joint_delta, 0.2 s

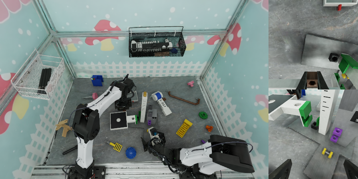R joints 75 82 15 33 44 26, 186 -48 71, 82 40 -41, 43 -90 -1, 95. L joints -30 114 100 -71 -1 -35, 347 107 116, 7 -4 -100, 10 -99 4, 20. Camera -121 48 892, 63 -1 -77, -1 -100 0

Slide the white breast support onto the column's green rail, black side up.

R500501500501500500500 L474552516496503549480
